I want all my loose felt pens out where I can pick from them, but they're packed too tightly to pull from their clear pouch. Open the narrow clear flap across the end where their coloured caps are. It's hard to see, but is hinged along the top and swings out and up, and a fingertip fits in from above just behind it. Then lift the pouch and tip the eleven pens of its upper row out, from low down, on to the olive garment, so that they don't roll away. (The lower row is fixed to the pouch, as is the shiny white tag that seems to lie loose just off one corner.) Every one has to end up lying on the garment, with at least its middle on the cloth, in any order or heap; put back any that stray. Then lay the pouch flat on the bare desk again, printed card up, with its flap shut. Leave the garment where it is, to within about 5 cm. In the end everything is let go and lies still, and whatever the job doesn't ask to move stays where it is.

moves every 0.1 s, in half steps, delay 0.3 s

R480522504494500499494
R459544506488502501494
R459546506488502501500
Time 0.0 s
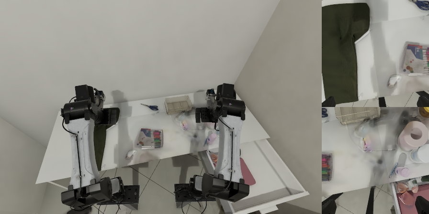C551 R558643353496589546600502505094 L436644348496587549600502504095

R459548510488506499492
R458548514488510499492
R448560515484510498495
R463546512488510499500
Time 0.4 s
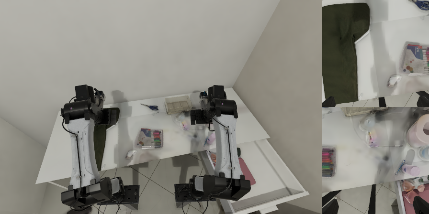C551 R550651354495592539600503507084 L436644348496587549600502504095

R467546513490512499491
R463548512490512499492
R448560513486510499495
R461548510488508499500
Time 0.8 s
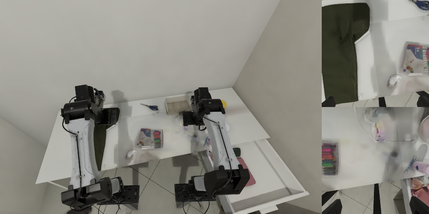C551 R544659355495595532600503506078 L436644348496587549600502504095

R463548512488510499491
R459548512488510499492
R447560511484508498500
R461550506486508497500
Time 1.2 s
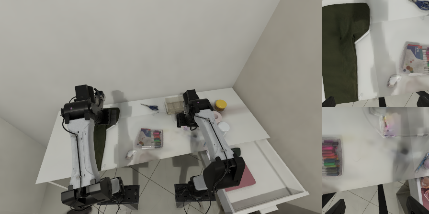C551 R536667357496597525600503504070 L436644348496587549600502504095

R463550506486510497491
R459550508486510497492
R447562509484508498495
R459548506486506499500
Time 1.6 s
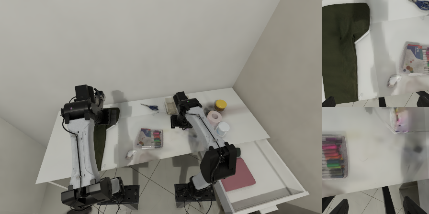C551 R527677359497599517600503503060 L436644348496587549600502504095

R459546506488508499492
R457546506488508499492
R451550505486506501495
R453544505486506501500
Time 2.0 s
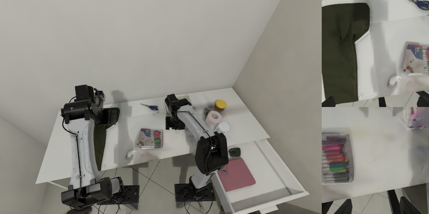C551 R521684360498599510600502501054 L436644348496587549600502504095

R469520507492506501500
R473510507496506502494
R475510506496504502494
R474514503494504501500
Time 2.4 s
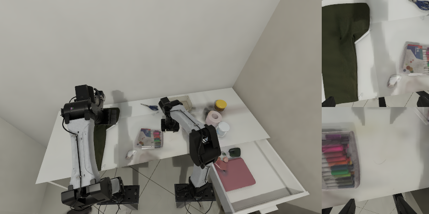C551 R514693361499600503600501500049 L436644348496587549600502504095

R476516502492502501500
R478512500492502501500
R482508500494502501500
R482508500494502499500
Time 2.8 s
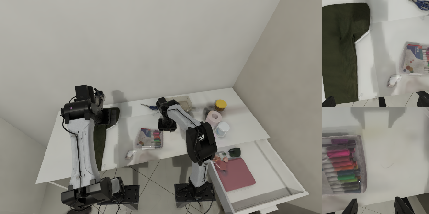C551 R511696362499600501600501499045 L436644348496587549600502504095

R482508500494502499500
R484508500
R488504497
R492498497
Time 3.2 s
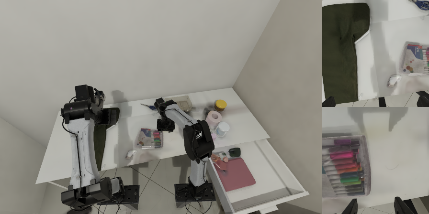C551 R509698363498600499600502498045 L436644348496587549600502504095

R494496497
R494496495
R496498496
R496498496
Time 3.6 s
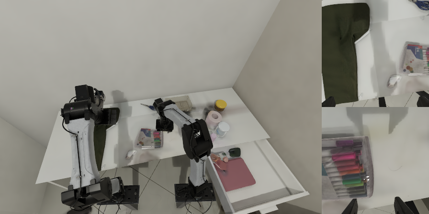C551 R508699363498600499600502498045 L436644348496587549600502504095

R501500494
R501500494
R503500494
hold
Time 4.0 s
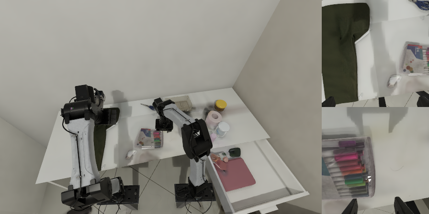C551 R507698363498600498600502498045 L436644348496587549600502504095

hold
hold
hold
R498520500500500500468
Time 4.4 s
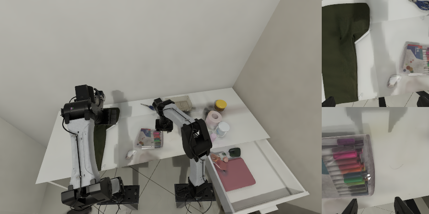C551 R508698362498600497600501497045 L436644348496587549600502504095

R496540500500498500468
R496556498500498500484
R498560496
R496552500
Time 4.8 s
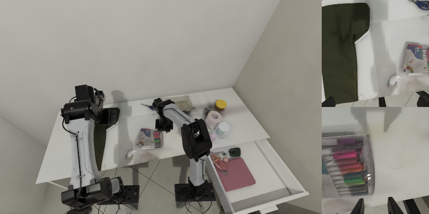C551 R507701362498600497600501498014 L436644348496587549600502504095

R495540506
R495532506
R498528504
R498528500
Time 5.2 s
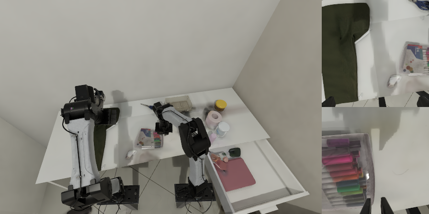C551 R507707361499600497600501498014 L436644348496587549600502504095

R500528500
R500530498
R500530498
R500524498
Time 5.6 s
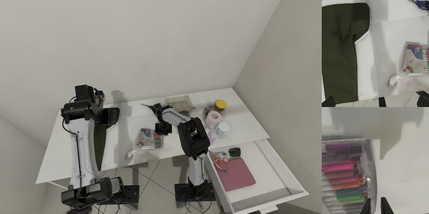C551 R507710362498600497600502498014 L436644348496587549600502504095

R500516498
R502512498
R502510496
R502510496
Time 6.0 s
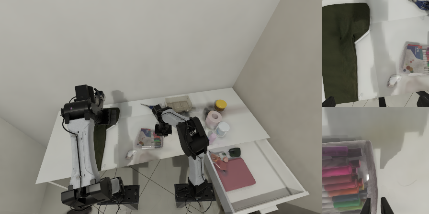C551 R507712362498600498600502498014 L436644348496587549600502504095

R503510494
R502508496
R502506498
hold
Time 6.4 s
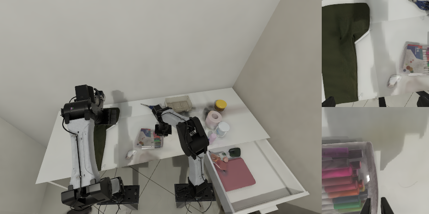C551 R507713362498600498600502498014 L436644348496587549600502504095

hold
hold
hold
R500512498
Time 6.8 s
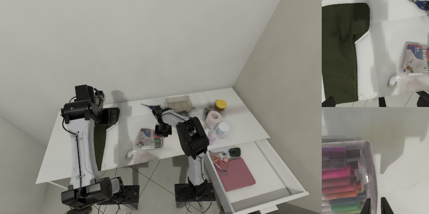C551 R507713362498600498600502498014 L436644348496587549600502504095

R500526498
R500538500
R500540502
R497526506
R498520502
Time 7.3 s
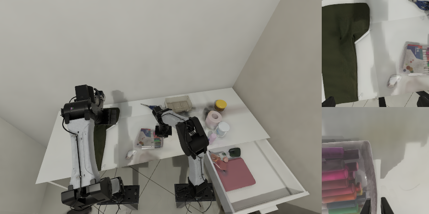C551 R507717361499600496600501498014 L436644348496587549600502504095

R498520502
R500520502
R498520502500500500487
R498520502500500500487
R506520503
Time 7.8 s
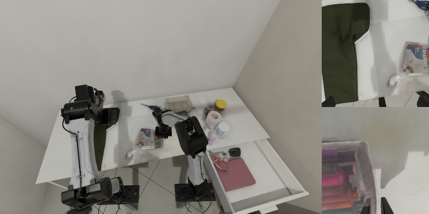C551 R507717361498600496600502498009 L436644348496587549600502504095

R506520501
R506520501
R506520501
R506500501
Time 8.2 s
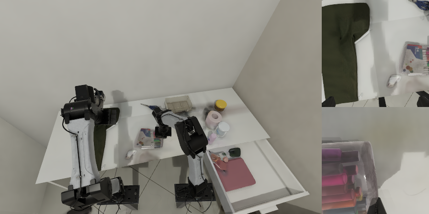C551 R507717361498600497600502499002 L436644348496587549600502504095

R506480501
R506464501
R504448504
R504448504
R499454506
R497460510506500503499
R495462512506500505499
R493462511506500505499
R493462511506500505499
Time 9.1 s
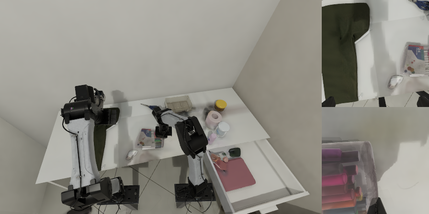C551 R508716360501600495600499499002 L436644348496587549600502504095

R493466511508500505499
R495472510508500505499
R495478506506500505499
R495486506
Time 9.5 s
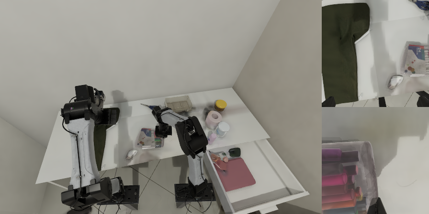C551 R508713361501600495600499499002 L436644348496587549600502504095

R496494504
R498500502
hold
hold
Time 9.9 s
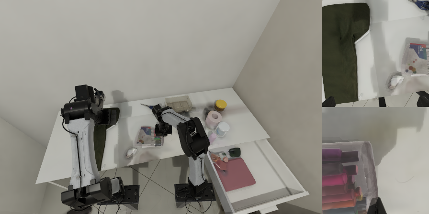C551 R507711361500600497600500499002 L436644348496587549600502504095

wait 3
R499502512500486502499
R498500522500470500499
R497500532500456500499
R501506534498448500499
R505520529494444495499
R506528523491440493499
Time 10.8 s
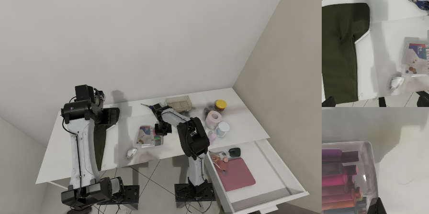C551 R505707365497600501599503511002 L436644348496587549600502504095

R500528520489438493499
R496524522491438493499
R496524522491440493499
R494526518491440493499
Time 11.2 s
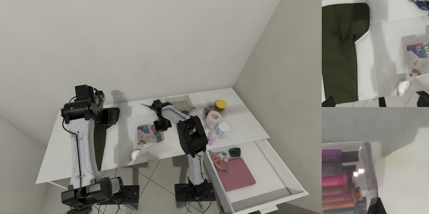C551 R504707370497600501593502538002 L436644348496587549600502504095

R492528515489438493499
R491528513489438493499
R487528511489438491499
R483530506489438491499
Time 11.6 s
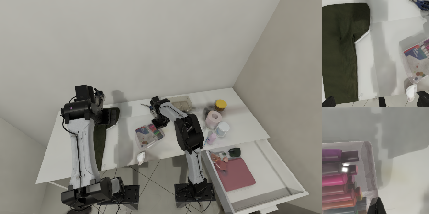C551 R501706375498600502578501562002 L436644348496587549600502504095

R482530502489438491499
R478532498487438491499
R475534493487438491499
R473534493487438491499
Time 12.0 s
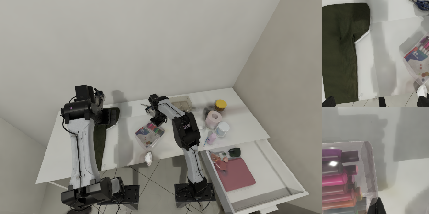C551 R498706379498600503562499579002 L436644348496587549600502504095

R473536489487438489499
R471536487487436489499
R472536483487436489499
R472538481485438488499
